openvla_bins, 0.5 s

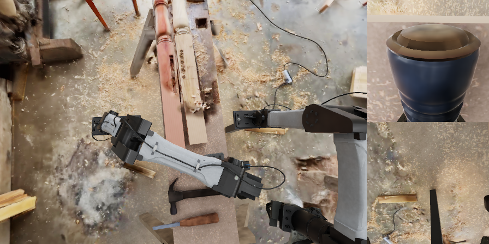R 312 276 539, 0 17 99, -99 -17 3, 91. L 104 166 642, -1 14 99, 12 98 -14, 36. Camera 1257, 0 -15 -99

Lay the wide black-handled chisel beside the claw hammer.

128 128 128 128 128 128 255 129 127 120 128 129 128 155
